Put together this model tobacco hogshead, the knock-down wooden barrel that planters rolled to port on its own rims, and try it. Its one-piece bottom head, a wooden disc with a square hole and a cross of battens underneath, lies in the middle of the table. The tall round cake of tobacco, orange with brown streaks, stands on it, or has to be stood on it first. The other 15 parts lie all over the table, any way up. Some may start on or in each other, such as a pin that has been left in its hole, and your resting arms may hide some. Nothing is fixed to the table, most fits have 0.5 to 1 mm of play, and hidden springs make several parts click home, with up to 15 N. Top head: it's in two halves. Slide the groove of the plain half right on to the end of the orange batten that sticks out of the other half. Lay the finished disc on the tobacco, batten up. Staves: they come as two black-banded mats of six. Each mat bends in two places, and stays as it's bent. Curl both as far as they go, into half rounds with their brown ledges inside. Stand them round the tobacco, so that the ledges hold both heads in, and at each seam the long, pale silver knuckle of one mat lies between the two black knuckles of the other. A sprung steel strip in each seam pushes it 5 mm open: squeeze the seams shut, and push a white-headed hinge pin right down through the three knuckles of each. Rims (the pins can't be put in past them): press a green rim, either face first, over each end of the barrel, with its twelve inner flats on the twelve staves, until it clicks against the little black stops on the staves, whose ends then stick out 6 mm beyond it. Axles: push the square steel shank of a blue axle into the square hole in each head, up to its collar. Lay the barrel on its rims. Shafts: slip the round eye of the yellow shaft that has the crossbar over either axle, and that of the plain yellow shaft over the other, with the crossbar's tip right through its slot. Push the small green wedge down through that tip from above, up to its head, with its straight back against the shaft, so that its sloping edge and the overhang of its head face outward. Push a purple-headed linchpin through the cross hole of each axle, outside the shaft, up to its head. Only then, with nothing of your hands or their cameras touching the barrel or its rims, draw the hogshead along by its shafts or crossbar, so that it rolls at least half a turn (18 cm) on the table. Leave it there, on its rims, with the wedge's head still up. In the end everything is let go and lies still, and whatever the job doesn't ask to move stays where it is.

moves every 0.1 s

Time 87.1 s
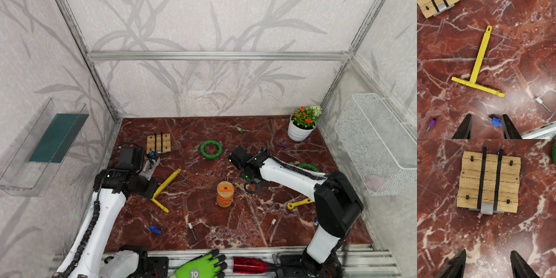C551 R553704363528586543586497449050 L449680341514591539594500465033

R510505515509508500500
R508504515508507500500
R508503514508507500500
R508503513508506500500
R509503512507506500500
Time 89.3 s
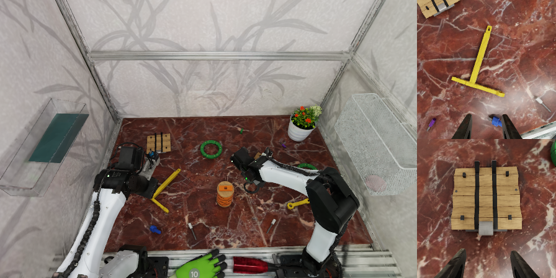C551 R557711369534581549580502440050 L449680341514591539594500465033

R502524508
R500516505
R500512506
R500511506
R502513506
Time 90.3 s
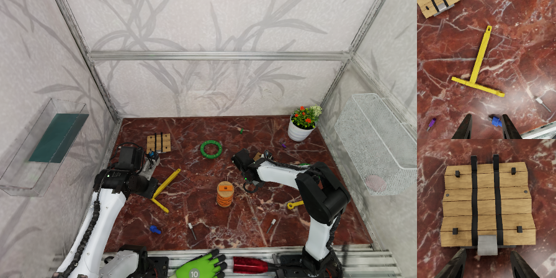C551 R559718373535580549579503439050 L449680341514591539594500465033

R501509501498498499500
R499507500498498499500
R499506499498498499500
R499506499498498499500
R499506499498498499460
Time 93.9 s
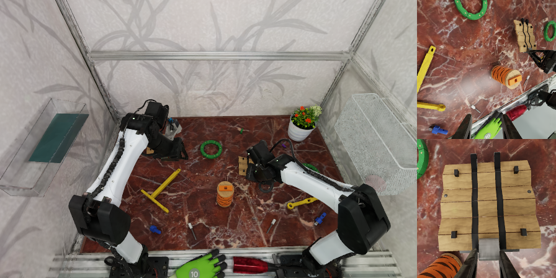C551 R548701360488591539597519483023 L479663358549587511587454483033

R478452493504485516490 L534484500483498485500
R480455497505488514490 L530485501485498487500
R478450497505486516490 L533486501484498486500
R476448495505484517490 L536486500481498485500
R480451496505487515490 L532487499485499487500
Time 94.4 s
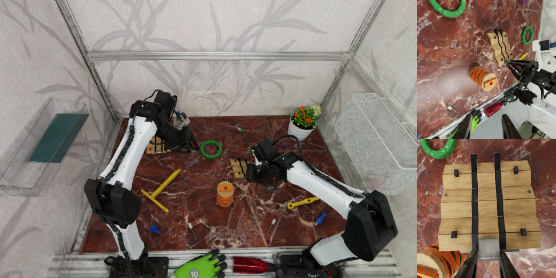C551 R543695355471591531595531499023 L490658364561579502579439493033

R478448494505486516490 L536492499483498486500
R476446491505484518490 L540497496481498485500
R480451494505487516490 L534496497484498487500
R479448491505485517490 L534503496487499488500
R477446488504483518490 L532507496489499489500
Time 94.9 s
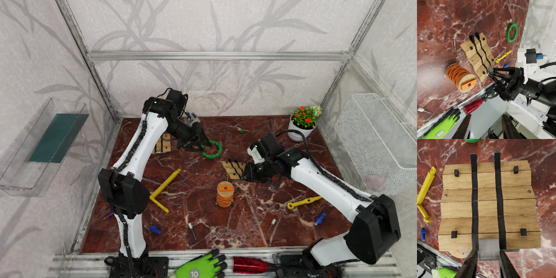C551 R536687351455587521589543514023 L501658364571570493571430505033

R480451492505487516490 L526506496492499491500
R480451491505486516490 L518504496494500494500
R482453490504487516490 L510500497496500495500
R482452490504487516490 L506500496497501496500
R485457494504490514490 L506501495497501497500
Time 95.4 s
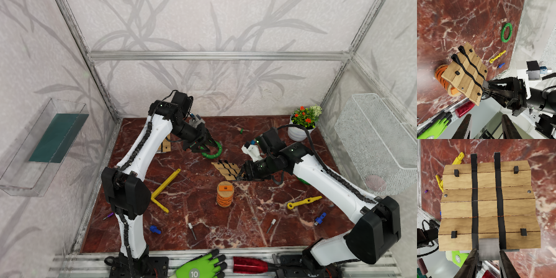C551 R531679346443581510580553526023 L506659365574567492567427509033

R486462494504491512490 L505501494497501497500
R487465494504492511490 L504501494497501498500
R488467495504493511490 L503499495
R488467496504493511490 L502497497
R488467496504493511490 L500498498
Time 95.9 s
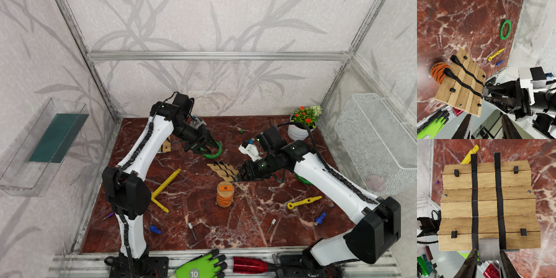C551 R528675343437578504575558532023 L507660364575565489566425510033

R487467497504493510490 L500498498
R487468497504494510490 L499499499
R489470497504495510490
R491472498504497509490
R493473499504498508490
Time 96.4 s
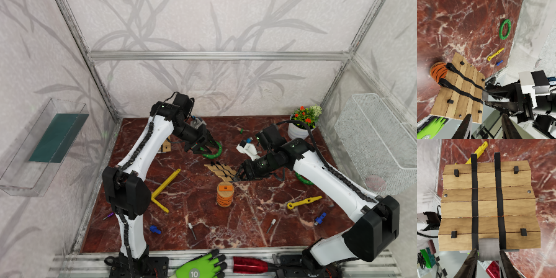C551 R527674342435576500571561535023 L507659364575565489566425510033

R493474500504498507490
R493474501504498507490
R493474501505499507490
R494478501504499507490
R497485500503500505490
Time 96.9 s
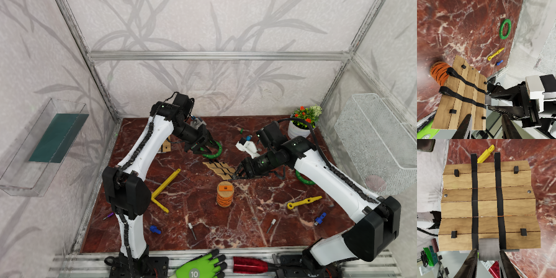C551 R525670342432573500568563537023 L507660363575565489566425511033

R498488500503500504490
R499490501503500503490
R499493502502500502490
R499497502
hold
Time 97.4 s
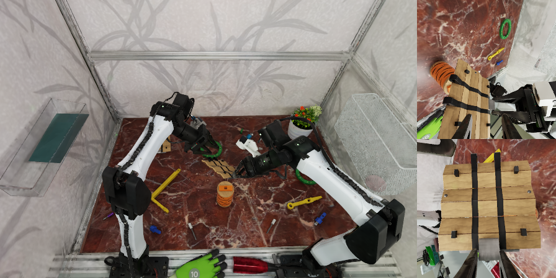C551 R525667342430571501566565539023 L507660363575565489566426511033

hold
R500502501
R500502501
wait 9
L495502496502499500510
L490503493504497500510
L491506490503497500519
L496507493503498500513
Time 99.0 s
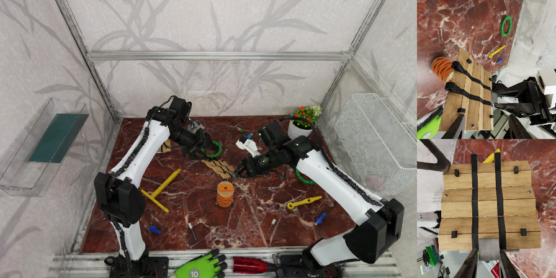C551 R525667342430571501566565539023 L505659358576565491565425509052

L499510498502498500520
L500515498500498501514
L500517495499498502521
R501497500 L500517492498498502514
R501497500 L501518490498498503519
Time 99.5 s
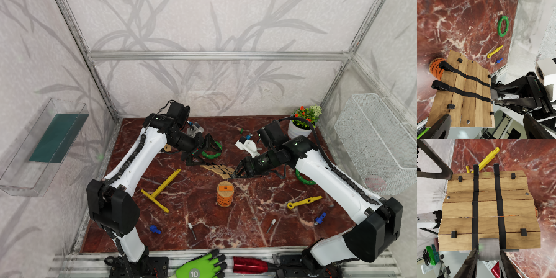C551 R525668342430572500566565538023 L505660356577563493563423505083

R501497500 L501519489497498504512
R500497501 L501521487496498504507
R500496501 L500523485495497504500
R500496502 L502522483495497504500
R499496502503501501490 L503520482495498504500
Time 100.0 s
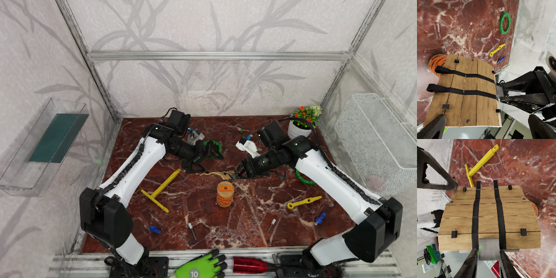C551 R525668342431572499567565537023 L506663350577563495564423504092

R499492509506501502490 L505518480491499503500
R498489516509502503490 L506517478488500502500
R497486522512503504490 L507517475485500502500
R495483527515503505490 L507517473483501502500
R494480531517504506490 L507516470482502502500
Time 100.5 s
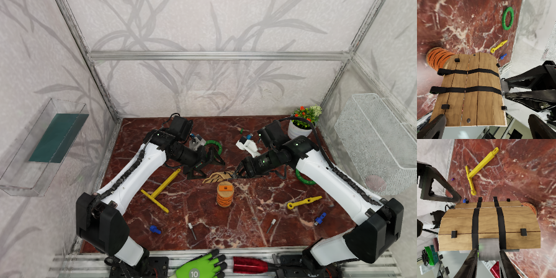C551 R525668342431572501567564539023 L507665346577564494564424506092

R493476536520504507490 L508516465480502501500
R492480532518503507490 L512510466482504499500
R490483528515503506490 L515504468485505496500
R489487526512503506490 L518499470486506494500
R489491524510503505490 L520494471488507491500
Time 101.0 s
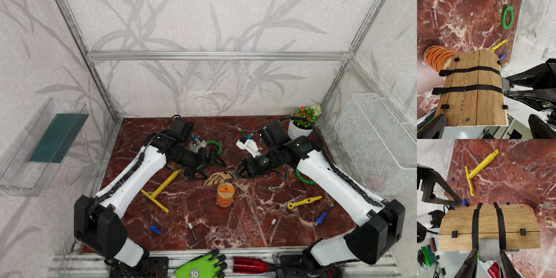C551 R526667342431572502567562541023 L508665344577564494564423506093

R491498514504502503490 L522491476494507490500
R493504505499501502490 L523489481498506490500
R493505504498501501490 L522490482498506491500
R495504503 L516498483495504494500
R497504504498502501490 L511507484492502498500
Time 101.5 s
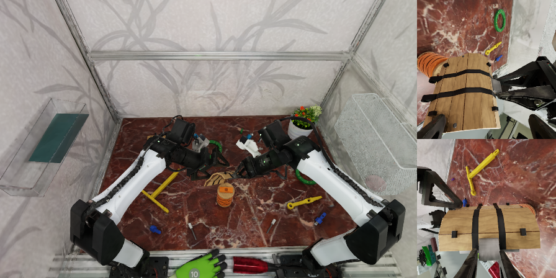C551 R525667342431572502566563541023 L510663344579561499561421499093

R499504503497502501490 L507513484490501501500
R499503501497502500490 L505517485490500503500
R499503500497502500490 L504519485489500504500
R499503500497502501490 L503521483489500504500
R499502501497502501490 L503523481487500504500
